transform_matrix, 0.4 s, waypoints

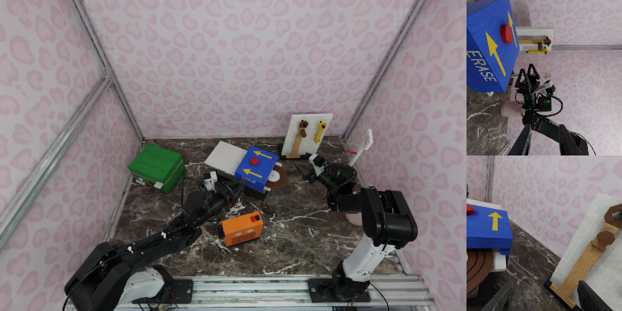R 446 -234 175, 78 63 -2, 60 -73 33, 65. L 284 32 247, 64 -77 0, 1 0 100, 29. Camera -111 64 887, 64 -1 -77, -1 -100 0
right matrix: -0.191 0.596 0.780 0.446 0.270 -0.732 0.625 -0.234 0.944 0.330 -0.021 0.175; gripper: 0.065
left matrix: 0.767 0.006 0.642 0.284 0.642 0.004 -0.767 0.032 -0.007 1.000 0.000 0.247; gripper: 0.029

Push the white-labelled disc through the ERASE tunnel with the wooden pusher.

right matrix: -0.375 0.439 0.817 0.459 0.548 -0.605 0.577 -0.239 0.747 0.664 -0.013 0.194; gripper: 0.068
left matrix: 0.767 0.004 0.642 0.284 0.642 0.005 -0.767 0.032 -0.007 1.000 0.001 0.247; gripper: 0.030
